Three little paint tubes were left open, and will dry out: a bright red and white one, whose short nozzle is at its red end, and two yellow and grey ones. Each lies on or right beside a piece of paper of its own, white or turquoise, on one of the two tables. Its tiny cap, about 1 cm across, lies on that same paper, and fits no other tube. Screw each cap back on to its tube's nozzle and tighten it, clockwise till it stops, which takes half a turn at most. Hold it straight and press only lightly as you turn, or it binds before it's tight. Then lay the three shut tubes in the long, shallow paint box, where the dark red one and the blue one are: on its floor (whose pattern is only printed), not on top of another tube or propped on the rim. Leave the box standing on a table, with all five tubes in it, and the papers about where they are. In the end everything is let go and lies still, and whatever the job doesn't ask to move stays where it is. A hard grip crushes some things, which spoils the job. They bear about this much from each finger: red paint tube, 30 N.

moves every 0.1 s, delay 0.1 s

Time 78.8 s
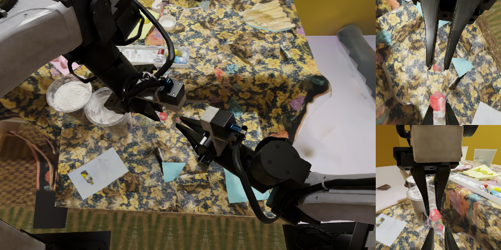C567 R497603299418501558558500582011 L486607302547585476454500411012

R497507500 L507489504506506495500
R498503501 L507489504504503495500
R498500501 L507489503503502496500
R498499501 L507489503503501496500
R498498501 L506491502502501497500
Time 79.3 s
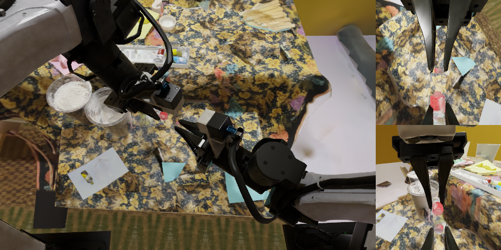C567 R496605298418503557557500582011 L487605303549584477450505413012

R499498501 L504494501
R499498500 L502496500
hold
hold
hold
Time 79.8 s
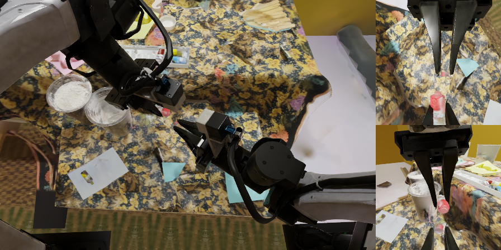C567 R496605298418502557557500582011 L488604303550583477450507414012

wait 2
L501502498499501499500
L502504496499502497500
L503507495498503496500
L502507494498503497500
L500508495498502499500
L500508496
L499508496
